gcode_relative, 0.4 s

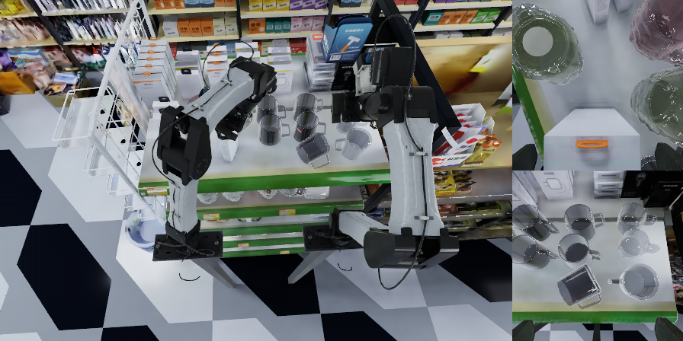R 259 -241 296, 64 1 -77, 1 -100 -1, 92. L 330 94 159, 18 43 -88, 93 -36 1, 91. Camera -188 23 827, 47 -2 -88, -6 -100 -1

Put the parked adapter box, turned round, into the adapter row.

T1 G91 G1 X0.0 Y0.0 Z0.0 A0.0 B0.0 C0.0 S92.2
T2 G91 G1 X0.0 Y-0.1 Z-21.9 A0.0 B0.0 C0.0 S92.2
